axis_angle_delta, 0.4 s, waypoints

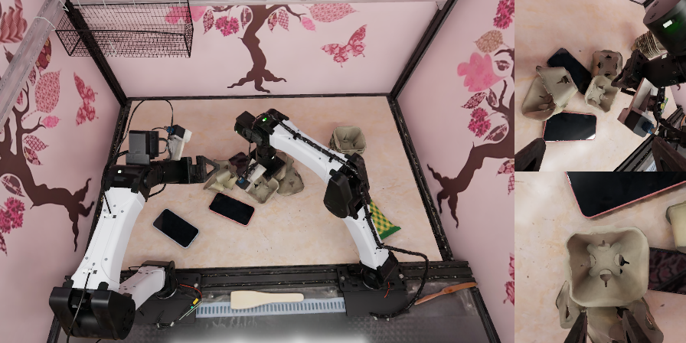R 309 0 115, -5 0 -100, 71 70 -3, 29. L 269 178 238, 42 -64 -64, -31 -77 56, 92. Camera -126 47 917, 49 -2 -87, -4 -100 0

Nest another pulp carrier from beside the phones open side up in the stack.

right position: -0.4 0.5 -2.8; rotation: 0.07 -0.42 0.91 1.7; gripper: 2.8
left position: 0.0 0.0 0.0; rotation: 0.31 -0.93 -0.18 0.1
